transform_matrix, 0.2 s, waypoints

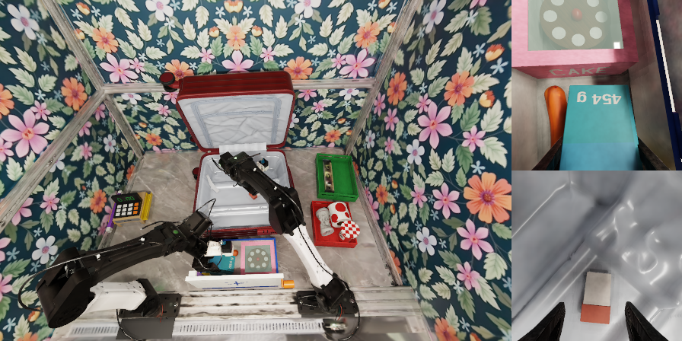R 443 -67 91, 32 -36 -88, -73 -68 1, 59. L 124 72 73, -13 -53 -84, -99 8 11, 58. Camera -135 -72 897, 64 0 -77, -2 -100 -2
right matrix: 0.599 -0.733 0.322 0.443 -0.642 -0.680 -0.355 -0.067 0.479 0.006 -0.878 0.091; gripper: 0.059
left matrix: -0.004 -0.991 -0.135 0.124 -0.844 0.076 -0.530 0.072 0.536 0.112 -0.837 0.073; gripper: 0.058

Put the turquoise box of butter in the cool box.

right matrix: 0.598 -0.731 0.328 0.443 -0.638 -0.682 -0.358 -0.068 0.485 0.005 -0.875 0.091; gripper: 0.060
left matrix: 0.003 -0.990 -0.144 0.123 -0.849 0.074 -0.523 0.071 0.528 0.124 -0.840 0.070; gripper: 0.056
